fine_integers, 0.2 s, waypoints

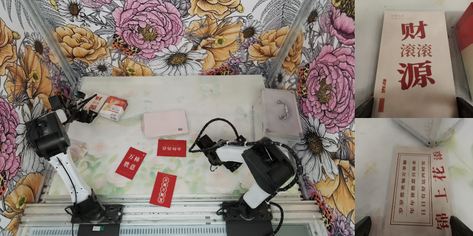R 249 -283 28, 40 -60 -70, -83 -56 0, 95. L 510 447 19, 64 -29 -71, -37 -93 5, 89. Camera -150 -13 966, 54 -1 -84, -2 -100 0
24893,-28348,2806,22917,-12232,9680,9487,51038,44727,1861,26965,-4803,10982,8937

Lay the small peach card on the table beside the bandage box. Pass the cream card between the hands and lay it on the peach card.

24754,-28406,2497,23171,-11809,9622,9540,51025,44721,1852,26965,-4806,10989,9540
